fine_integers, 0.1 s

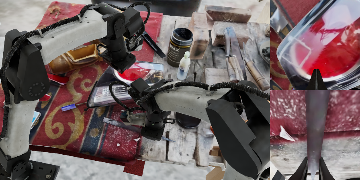R 204 -80 9, -1 -2 -100, 99 -12 -1, 19. L 377 67 121, 13 -6 -99, -50 -87 -1, 0. Camera -105 -74 696, 57 11 -81, 19 -98 0
20367,-8013,852,23420,20806,-316,1868,37680,6681,12146,30068,-8008,2178,0

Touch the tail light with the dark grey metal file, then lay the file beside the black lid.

20097,-9180,5053,23283,20972,-368,0,37131,6581,10973,30091,-8123,1570,0
